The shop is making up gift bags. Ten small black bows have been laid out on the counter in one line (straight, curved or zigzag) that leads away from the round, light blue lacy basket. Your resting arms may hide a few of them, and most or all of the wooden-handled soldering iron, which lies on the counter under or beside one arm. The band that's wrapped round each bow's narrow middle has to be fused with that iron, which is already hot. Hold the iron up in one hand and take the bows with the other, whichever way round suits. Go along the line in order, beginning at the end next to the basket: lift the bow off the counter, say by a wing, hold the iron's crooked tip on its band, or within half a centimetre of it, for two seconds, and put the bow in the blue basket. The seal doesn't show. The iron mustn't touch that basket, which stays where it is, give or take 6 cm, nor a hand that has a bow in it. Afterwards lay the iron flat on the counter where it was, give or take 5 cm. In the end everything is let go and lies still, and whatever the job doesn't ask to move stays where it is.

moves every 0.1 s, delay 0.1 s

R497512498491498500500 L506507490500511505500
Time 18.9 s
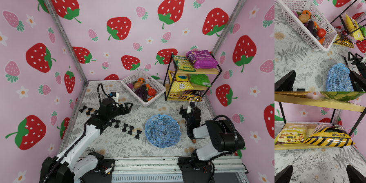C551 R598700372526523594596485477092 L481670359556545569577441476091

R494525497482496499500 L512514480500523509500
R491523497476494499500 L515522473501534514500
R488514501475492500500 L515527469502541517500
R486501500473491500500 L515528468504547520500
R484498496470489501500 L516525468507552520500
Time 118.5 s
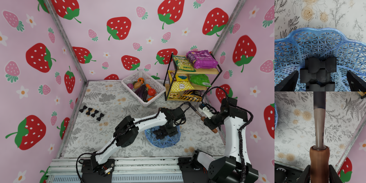C551 R608680328501595530588484545029 L557711332526596507535497406082

R500502500 L493513501499499504500
R500502500 L496507501
R500502500 L498502500
R500502500
R500502500
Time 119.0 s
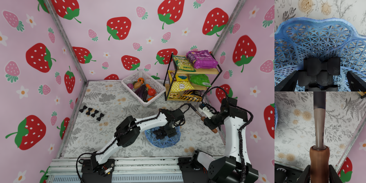C551 R608681328501595530588485545029 L556715332522597506536498407082

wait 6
L493492498499501502500
L486486495498501505500
L484467501499498502500
L486447508501494497500
L476433515504485492500
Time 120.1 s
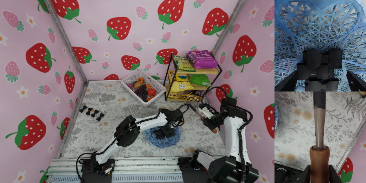C551 R607681328501595530588485545029 L551715331516599503537497407082

L464424519506478490500
L442439517505471492506
L428460515503468495506
L420483514501464498506
L421492517501461498500
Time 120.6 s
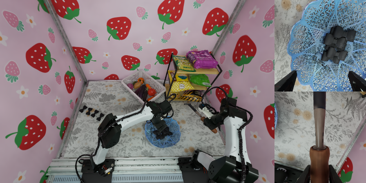C551 R608681328501596530588485545029 L529697337517598511563498423088

L426493521503457497500
L428492523504454496500
L429493525505452496500
L428497526505451496500
L427499526504451497500
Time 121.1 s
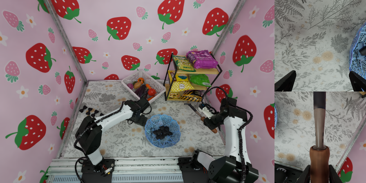C551 R608681328501595530588485545029 L495699344506598517595499470090

L427500526504451498500
L427500527504451498500
L427501526504450498500
L426503527505452499500
L427504528505453499500
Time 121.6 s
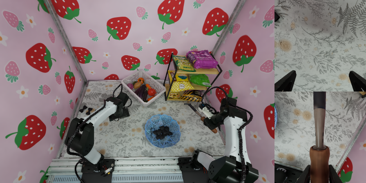C551 R608681328501595530588485545029 L462702353494598517593499536090

L427509527505458500500
L427516525503462500500
L436521520501470501500
L444521516500477501500
L462515512501485501500
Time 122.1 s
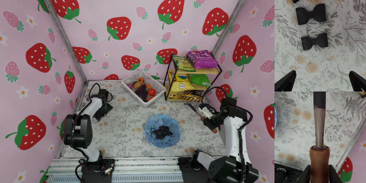C551 R608681328501595530588485545029 L431709360486598513561498580090

L474509510501490501500
L487502509502495502500
L494498508502498502500
L498496507
L498495507
